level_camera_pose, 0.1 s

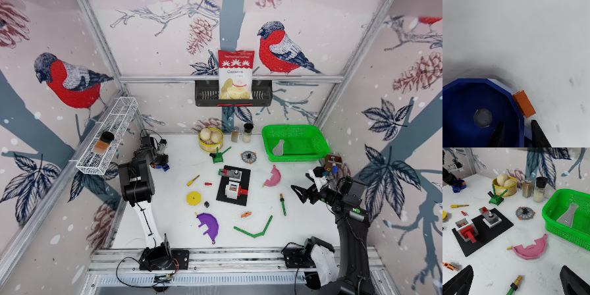R 346 673 380, -54 38 75, 81 -1 58, 93. L -334 866 625, 11 87 48, 97 0 -22, 26. Camera 901, 0 76 65, 100 -1 0
R586668345446538575581499558093 L416717406511587548597500478026

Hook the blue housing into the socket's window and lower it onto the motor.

R586668345446538575581500558093 L417716408512587549597500476025
